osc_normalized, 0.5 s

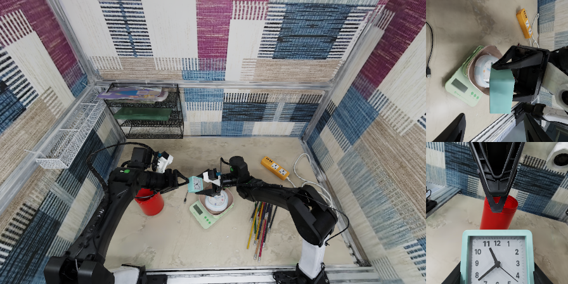R 313 93 185, -8 99 -15, 96 11 24, 59. L 294 156 233, 26 -71 -65, -9 -69 72, 60. Camera -70 57 872, 67 -4 -74, -3 -100 2

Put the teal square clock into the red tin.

[-0.007, -0.001, 0.008, 0.005, -0.002, 0.006, -0.14, 0.028, -0.104, -0.064, 0.001, 0.001, 0.000, -0.33]
